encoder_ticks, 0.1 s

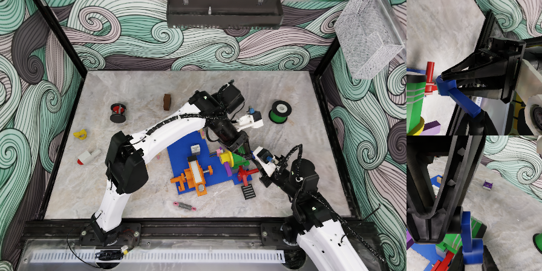R joints 18 27 14 -10 -18 -24, 223 -178 165, 74 56 -36, 66 -70 27, 19. L joints -49 124 117 -64 49 -5, 210 -143 209, -43 -65 -62, -61 -29 74, 15. Camera -90 0 890, 48 -1 -88, 0 -100 1
2248,2350,2205,1932,1839,1779,19,1494,3457,3381,1315,2609,1995,15

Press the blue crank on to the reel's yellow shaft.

2252,2354,2202,1938,1840,1777,0,1494,3461,3380,1315,2609,1995,0
